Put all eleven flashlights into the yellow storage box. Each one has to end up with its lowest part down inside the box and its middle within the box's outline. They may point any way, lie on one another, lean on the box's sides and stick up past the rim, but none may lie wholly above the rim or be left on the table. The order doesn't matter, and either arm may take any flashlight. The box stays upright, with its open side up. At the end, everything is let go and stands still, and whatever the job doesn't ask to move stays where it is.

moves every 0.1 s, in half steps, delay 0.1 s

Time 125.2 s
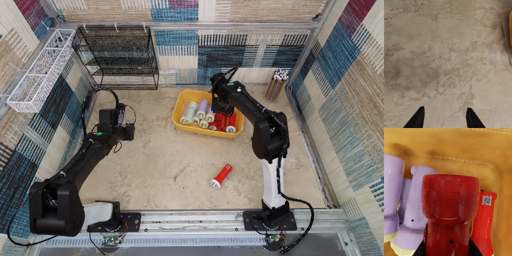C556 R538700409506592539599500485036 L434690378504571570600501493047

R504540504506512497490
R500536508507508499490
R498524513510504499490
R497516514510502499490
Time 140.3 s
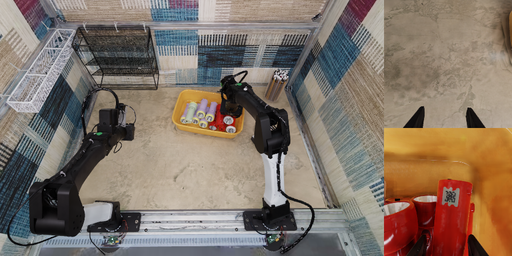C556 R551708412508595531597499478045 L434690378504571570600501493047

R489392486503500503528
R483386466503500503528
R470396437506500506535
R453382426515500510521
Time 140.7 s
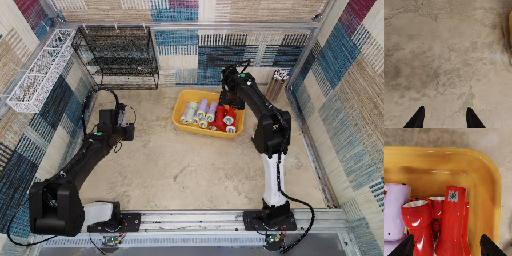C556 R549695413507594534597500478076 L434690378504571570600501493047

R456392434521500510512
R467414451520502509500
R486452477513504504500
R496478493508506503500
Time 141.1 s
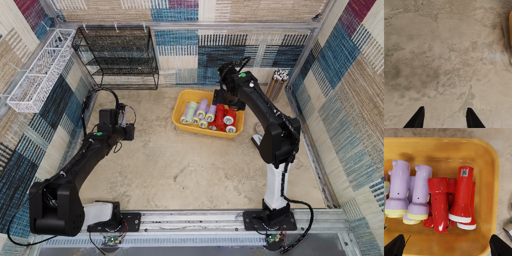C556 R543682403503592540598506480092 L434690378504571570600501493047

R497484497507504502500
R496480499507502502500
R494476500507502502500
R496474501507502502500
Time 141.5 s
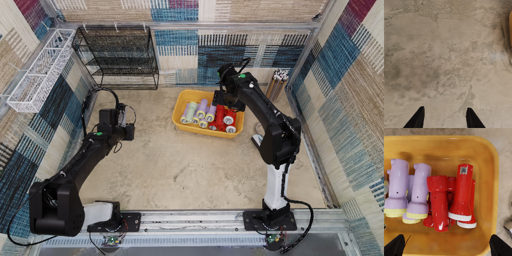C556 R543683403503592540598506479092 L434690378504571570600501493047

R494474500507502502500
R494474500507502502500
R494474500507502502500
R494474500507502502500
R496474501507502502500
R497476500507500502500
R499478499507500502500
R499480499
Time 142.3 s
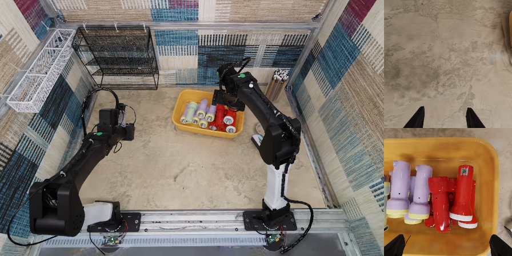C556 R542682403503591541597506478092 L434690378504571570600501493047

R499482499
R499482499
R499482499
R499482499
R499482499
R499484499
R500492497
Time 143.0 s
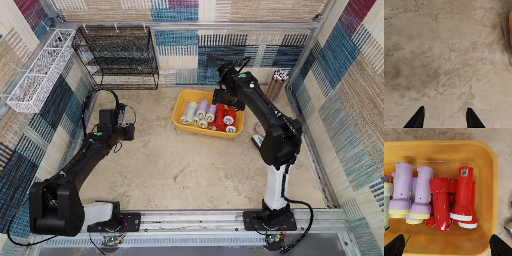C556 R542680403503591542597507478092 L434690378504571570600501493047

hold
R500506500
R500506500
R500504500
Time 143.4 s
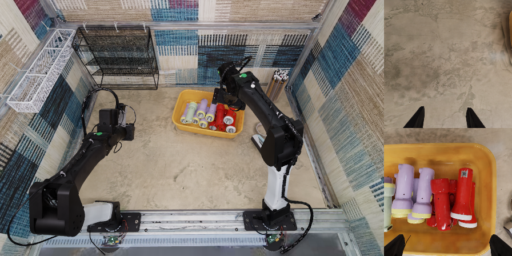C556 R542679403503590543597508478092 L434690378504571570600501493047

R500504500
R500504500
R500504500
R500504500
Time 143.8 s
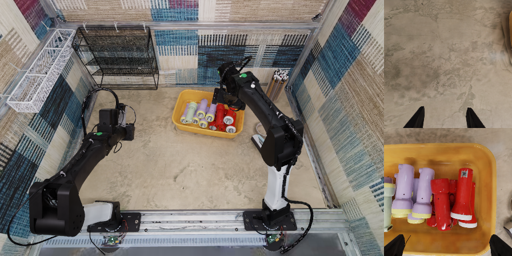C556 R542679403503590543597508478092 L434690378504571570600501493047

R500504500
R500504500
R500504500
R500504500
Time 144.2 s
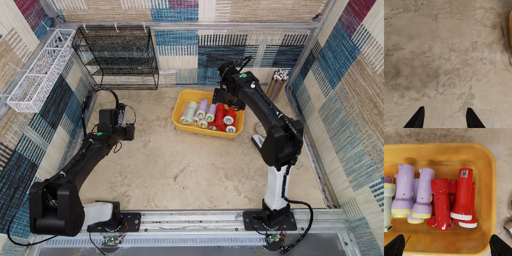C556 R542679403503590543597508478092 L434690378504571570600501493047

R500504500
R500504500
R500504500
R500504500
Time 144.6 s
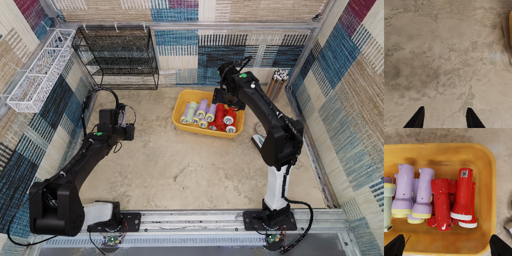C556 R542679403503590543597508478092 L434690378504571570600501493047

R500504500
R500504500
R500504500
R500504500
done
